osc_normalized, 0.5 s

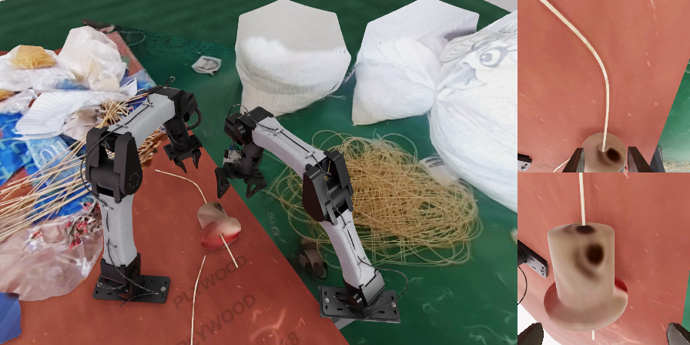R 247 46 127, -42 32 -85, 33 -82 -47, 92. L 347 198 108, -21 -14 -97, 55 -83 0, 35. Camera -185 -45 869, 57 3 -82, 6 -100 1

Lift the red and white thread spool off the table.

[-0.050, 0.081, -0.077, -0.009, 0.010, 0.000, -1.00, -0.031, -0.019, -0.112, -0.003, 0.008, -0.006, 0.26]
